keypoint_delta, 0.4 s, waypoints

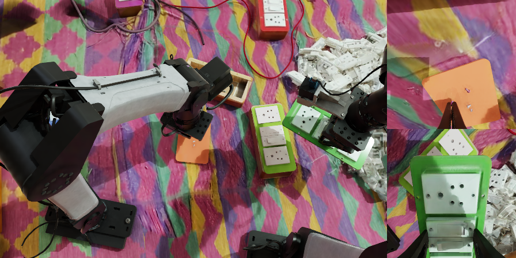R 282 557 193, -13 99 8, 56 0 83, 56. L -15 675 230, -1 100 0, 89 0 -45, 3. Camera 704, 0 94 33, 100 0 0

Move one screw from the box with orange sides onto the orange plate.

R500500500504500506497500494 L500499500514500493485500507
